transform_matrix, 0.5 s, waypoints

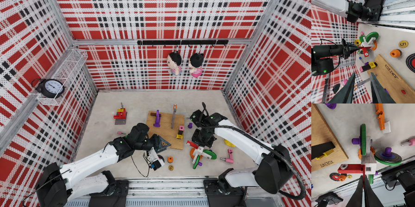R 192 -191 133, 0 0 -100, -52 -86 0, 4. L 152 3 203, 9 -87 -48, -14 47 -87, 35. Camera -126 56 880, 64 0 -77, -1 -100 0
right matrix: 0.855 -0.518 0.002 0.192 -0.518 -0.855 0.004 -0.191 -0.001 -0.004 -1.000 0.133; gripper: 0.004
left matrix: -0.986 -0.140 0.088 0.152 -0.144 0.467 -0.872 0.003 0.081 -0.873 -0.481 0.203; gripper: 0.035

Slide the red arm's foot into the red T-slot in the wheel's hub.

right matrix: 0.854 -0.520 0.002 0.192 -0.520 -0.854 0.005 -0.188 -0.001 -0.005 -1.000 0.116; gripper: 0.000
left matrix: -0.986 -0.139 0.087 0.152 -0.142 0.467 -0.873 0.003 0.081 -0.873 -0.480 0.203
